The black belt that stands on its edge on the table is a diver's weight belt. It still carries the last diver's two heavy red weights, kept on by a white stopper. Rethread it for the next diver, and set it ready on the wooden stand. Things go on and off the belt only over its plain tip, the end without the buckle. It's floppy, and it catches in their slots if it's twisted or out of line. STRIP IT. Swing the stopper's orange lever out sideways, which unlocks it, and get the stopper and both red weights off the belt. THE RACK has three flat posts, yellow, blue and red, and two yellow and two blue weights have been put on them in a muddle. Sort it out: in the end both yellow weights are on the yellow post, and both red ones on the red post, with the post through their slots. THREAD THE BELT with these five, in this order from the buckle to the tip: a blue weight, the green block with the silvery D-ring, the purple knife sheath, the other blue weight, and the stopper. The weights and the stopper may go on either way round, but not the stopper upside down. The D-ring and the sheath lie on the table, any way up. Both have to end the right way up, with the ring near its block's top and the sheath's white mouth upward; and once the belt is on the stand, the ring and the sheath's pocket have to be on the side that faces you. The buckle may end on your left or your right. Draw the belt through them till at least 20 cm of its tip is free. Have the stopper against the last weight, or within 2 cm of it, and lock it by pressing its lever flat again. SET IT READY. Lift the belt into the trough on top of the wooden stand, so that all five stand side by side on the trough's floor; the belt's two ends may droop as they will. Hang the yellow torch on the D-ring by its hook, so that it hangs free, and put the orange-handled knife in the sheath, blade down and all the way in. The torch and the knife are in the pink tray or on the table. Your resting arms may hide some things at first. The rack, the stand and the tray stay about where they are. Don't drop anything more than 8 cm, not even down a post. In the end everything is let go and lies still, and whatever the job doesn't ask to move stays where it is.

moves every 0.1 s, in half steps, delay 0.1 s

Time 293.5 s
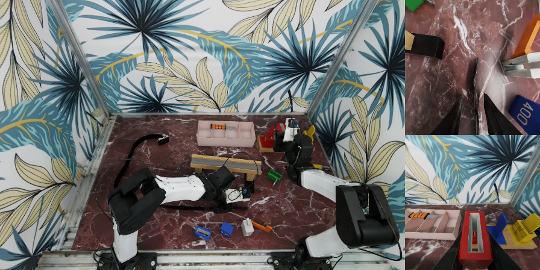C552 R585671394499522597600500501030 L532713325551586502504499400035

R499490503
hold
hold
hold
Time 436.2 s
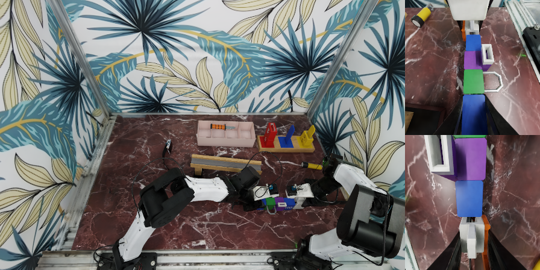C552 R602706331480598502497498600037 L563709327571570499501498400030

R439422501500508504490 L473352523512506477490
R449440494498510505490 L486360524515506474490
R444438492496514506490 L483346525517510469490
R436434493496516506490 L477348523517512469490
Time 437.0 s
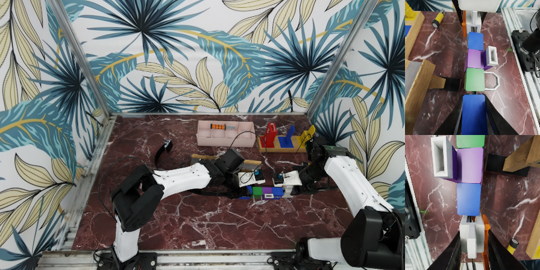C552 R585689335481598504497495600037 L546692333570572499501498400030

R416422493497520508490 L453356508514518472490
R419428494497520508490 L448370506511518475490
R420434498497518508490 L443382505511518480490
R439452501497518508490 L461398502512516482490
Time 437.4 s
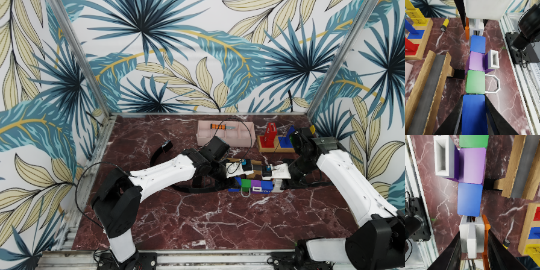C552 R571677335481598505500495600037 L533680335571570497498497400030

R437460506497516508490 L458406503511514484490
R432462508497516508490 L450410507511512484490
R439464510499514507490 L458414508510512483490
R438466512501514506490 L452414510512510484490
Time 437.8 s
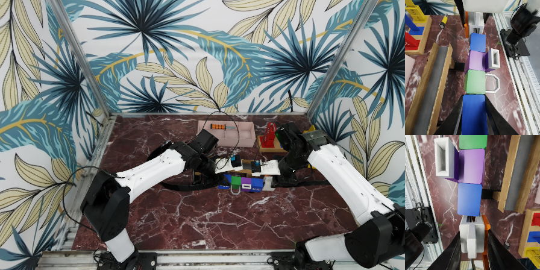C552 R562674335480598502503499600037 L525677336570571494496495400030

R444468512502514505490 L458420510512510484490
R447470513502514505490 L459424507511510484490
R457474510504512505490 L469428505511510484490
R464476512504512505490 L477432503511510486490
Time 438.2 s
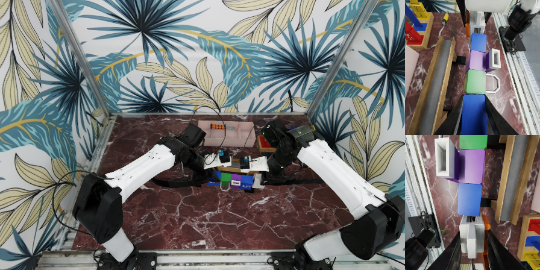C552 R553672336480598501505500600037 L515675338569572492495494400030

R470476511504510505490 L482434504511510486490
R473476512504510505490 L484434503511508486490
R475478513506508504490 L485436505511506484490
R479478512506508504490 L488438503511506484490
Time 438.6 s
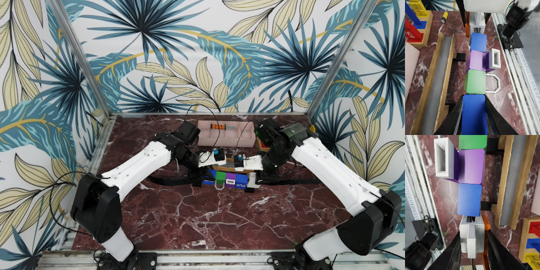C552 R549671336480598501507501600037 L511674338568572491494493400030

R479478512506508504490 L487438501511506484490
R481478511506506504490 L488438503511506486490
R481478513506506504490 L490438502511506486490
R488478512505506502490 L495438502511506486490
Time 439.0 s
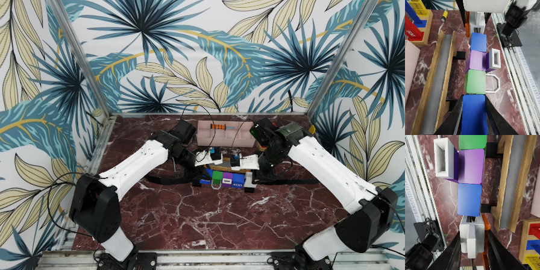C552 R546671336479598500508501600037 L509674339568573490493493400030

R491480510505506502490 L500440500511504484490
R495480509505506502490 L504442500511504484490
R497482508506506504490 L506442499511504484490
R497482508506506504490 L506442499511504484490
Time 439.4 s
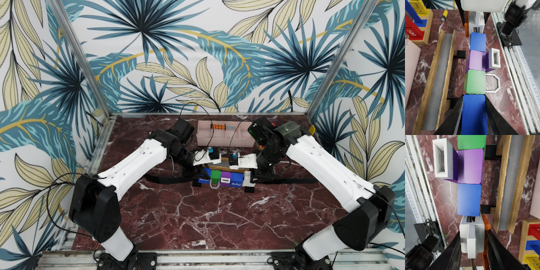C552 R545670337480598501508501600037 L508673339568573490493493400030

R497482508506506504490 L506442499511504484490
R499484507505504502490 L506444499511504484490
R500488504 L509452500509504485490
R501494502 L512468497505506487490
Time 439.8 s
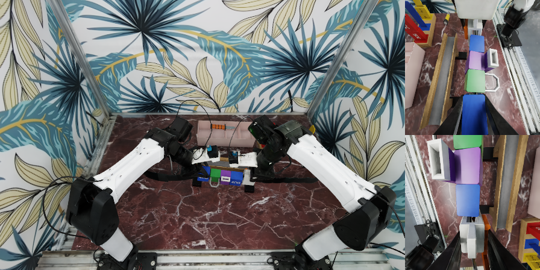C552 R545669337479598502510500599037 L507669339569572493493497400030

L512484497500504491490
L512492497499504492490
L512492497499504494490
L511492500499504494490
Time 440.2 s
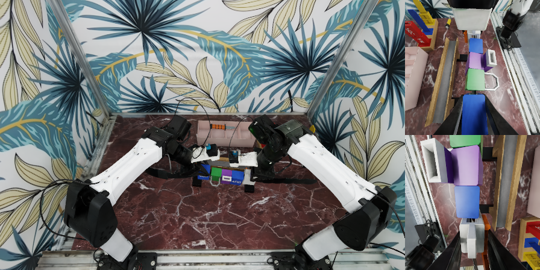C552 R545668337479598502511500599037 L507667339570571493492498400030

L511494500499502494490
L509494500
R497502503 L507496501
R496502502 L506498504
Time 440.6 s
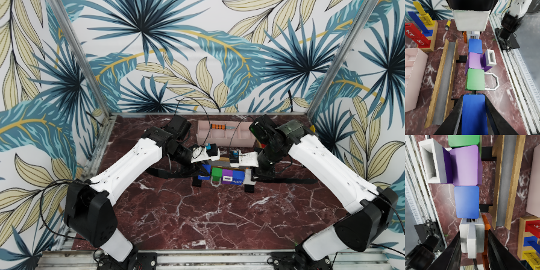C552 R546668337479598503511499599037 L507666339571570493492498400030

R496502502 L504498505
R496502502 L504498505
R496502502 L504500505
R496502502 L503500503
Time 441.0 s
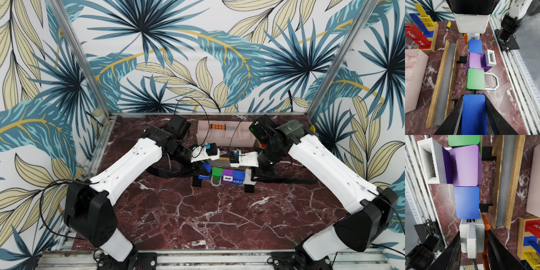C552 R546668337480598503511499599037 L508666339572569493492498400030

R496502502
R496502502
R496502502
R496502502
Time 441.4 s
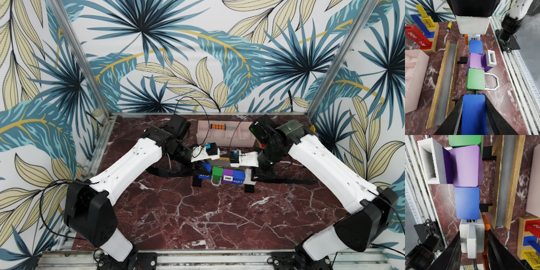C552 R546668337480598503511499599037 L508666339572569493492499400030

R496502502
R496502502
R496502502
R496502502
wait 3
R490496522 L494504522
R484494542 L488506542500502500490
R475490563500500500490 L482506563500504500490
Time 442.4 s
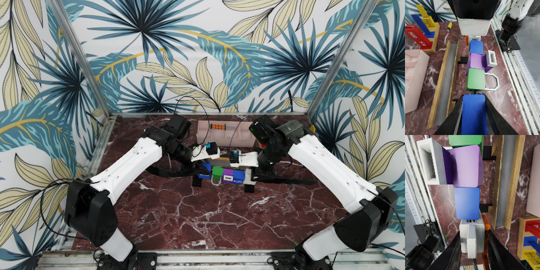C552 R546668338480598503511499599037 L508666341573568493492498400030

R471488574 L478506564501506502490
R471486572 L474508560499508503490
R477486562499498498490 L477512541495510504490
R484488542 L480516515492510506490
